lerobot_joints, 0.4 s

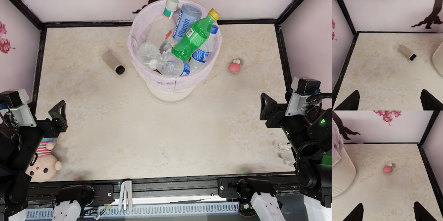R joints -4 50 53 -33 -6 -4, 296 -326 266, 86 -1 -50, 0 -100 0, 68. L joints 8 49 53 -34 7 3, 291 322 270, 87 0 -49, 0 -100 1, 79. Camera 155 -2 759, 22 -1 -98, -4 -100 1
{"right_j1.pos": -4.5, "right_j2.pos": 49.5, "right_j3.pos": 52.7, "right_j4.pos": -33.2, "right_j5.pos": -6.3, "right_j6.pos": -3.8, "right_grip.pos": 74, "left_j1.pos": 7.9, "left_j2.pos": 48.9, "left_j3.pos": 52.9, "left_j4.pos": -34.2, "left_j5.pos": 7.3, "left_j6.pos": 3.3, "left_grip.pos": 87}

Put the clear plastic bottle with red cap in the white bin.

{"right_j1.pos": -4.5, "right_j2.pos": 49.5, "right_j3.pos": 52.7, "right_j4.pos": -33.2, "right_j5.pos": -6.3, "right_j6.pos": -3.8, "right_grip.pos": 73, "left_j1.pos": 8.1, "left_j2.pos": 49.5, "left_j3.pos": 53.1, "left_j4.pos": -34.0, "left_j5.pos": 7.3, "left_j6.pos": 3.6, "left_grip.pos": 87}
